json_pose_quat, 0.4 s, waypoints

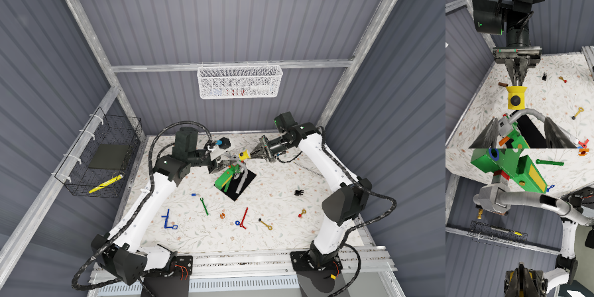R 330 -44 297, -7 88 -48, -95 -20 -23, 6. L 288 37 363, 30 -89 -34, -94 -22 -25, 49. Camera -118 74 898, 64 -1 -77, -3 -100 -1
{"right": {"position": [0.330, -0.044, 0.297], "rotation": [0.392, -0.703, 0.495, 0.328], "gripper": 0.006}, "left": {"position": [0.288, 0.037, 0.363], "rotation": [0.269, 0.594, -0.565, 0.506], "gripper": 0.049}}

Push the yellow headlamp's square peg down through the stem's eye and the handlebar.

{"right": {"position": [0.315, -0.033, 0.322], "rotation": [0.418, -0.692, 0.470, 0.354], "gripper": 0.000}, "left": {"gripper": 0.050}}
